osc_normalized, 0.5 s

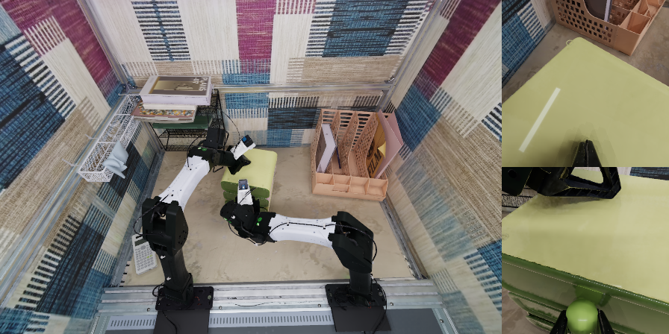R 324 85 189, 93 6 -36, 7 -100 1, 23. L 444 70 240, 34 -71 -61, -91 -41 -3, 0. Camera -115 54 906, 63 0 -78, -2 -100 -2

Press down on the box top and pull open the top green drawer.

[-0.436, 0.101, 0.000, -0.014, 0.000, 0.000, 0.81, 0.000, 0.000, 0.000, 0.000, 0.000, 0.000, 1.00]
